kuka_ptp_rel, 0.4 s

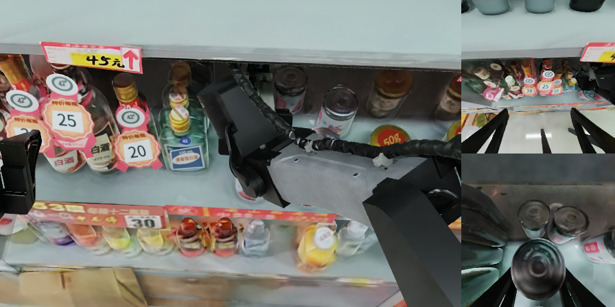R joints 38 100 51 0 29 28, 378 -18 64, 75 -3 -66, -2 -100 2, 51. L joints 41 38 64 -67 35 26, 189 247 306, 84 -2 -54, -3 -100 -1, 93. Camera -34 0 718, 47 2 -88, 5 -100 0

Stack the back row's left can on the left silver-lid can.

R: PTP_REL {A1 6.81, A2 -13.84, A3 -1.83, A4 -9.40, A5 7.07, A6 2.72}
R: GRIP(10.8)
